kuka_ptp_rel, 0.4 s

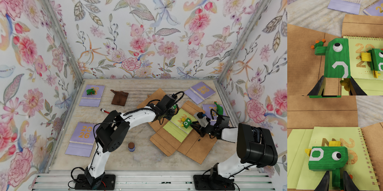R joints -15 92 27 13 -48 -44, 321 -259 37, 58 62 -52, 72 -69 -1, 21. L joints -48 119 90 -17 -5 -7, 380 -104 105, 53 -45 -72, -64 -77 1, 35. Camera -136 65 878, 64 -1 -77, 0 -100 1

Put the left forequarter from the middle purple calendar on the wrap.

R: GRIP(20.9)
L: PTP_REL {A1 -1.24, A2 5.52, A3 4.77, A4 0.26, A5 -0.22, A6 -0.07}
L: GRIP(0.0)
